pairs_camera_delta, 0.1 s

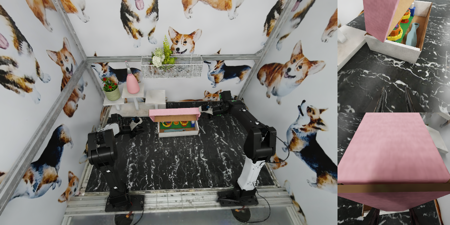R 201 12 900, -80 19 56, -2 -96 29, 41. L -185 115 959, 79 3 62, 42 70 -57, 29. Camera 895, 0 -65 -76

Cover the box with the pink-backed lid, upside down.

R: position x=+3 y=-12 z=+22 rotation rx=+20.5 ry=-2.5 rz=-2.6 grip=-11 | L: position x=+2 y=+1 z=+2 rotation rx=-1.4 ry=+1.5 rz=-0.6 grip=+1
